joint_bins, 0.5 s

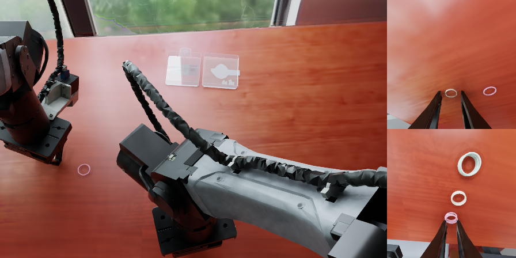R joints 49 104 64 -51 0 34, 202 0 17, -1 -1 -100, 25 -97 0, 19. L joints 2 111 73 -52 0 24, 344 240 13, -1 0 -100, -38 -93 0, 34. Camera -1 0 696, 50 0 -87, 0 -100 0

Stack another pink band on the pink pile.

128 128 129 127 128 126 95 128 127 129 126 128 128 44
